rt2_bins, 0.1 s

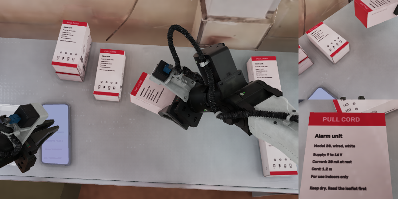R 289 -45 111, 18 61 -77, 91 -41 -11, 65. L 206 202 171, 57 -63 -53, -75 -66 -4, 13. Camera 57 -6 801, 32 1 -95, 3 -100 0

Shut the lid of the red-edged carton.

0 130 136 127 128 130 118 86 129 137 131 128 127 135 223
